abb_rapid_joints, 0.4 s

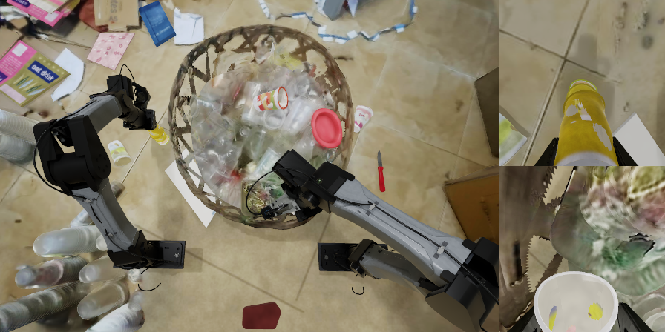R joints 47 84 58 -63 -3 -68, 159 -126 278, -3 5 -100, 90 43 -1, 63. L joints 11 133 89 -36 2 10, 452 388 143, 18 0 -98, 0 -100 0, 42. Camera 82 2 964, 25 1 -97, 1 -100 -1
T_ROB_R: MoveAbsJ [47.4,84.1,57.6,-62.7,-2.9,-68.2], vmax, fine, tool0;
T_ROB_R: g_MoveTo 62.7;
T_ROB_L: MoveAbsJ [10.6,132.7,88.7,-36.1,2.2,10.5], vmax, fine, tool0;
T_ROB_L: g_MoveTo 42.2;

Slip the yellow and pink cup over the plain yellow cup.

T_ROB_R: MoveAbsJ [47.4,83.8,57.3,-62.7,-2.9,-68.1], vmax, fine, tool0;
T_ROB_R: g_MoveTo 55.3;
T_ROB_L: MoveAbsJ [10.5,132.2,87.6,-35.5,2.2,10.4], vmax, fine, tool0;
T_ROB_L: g_MoveTo 77.1;
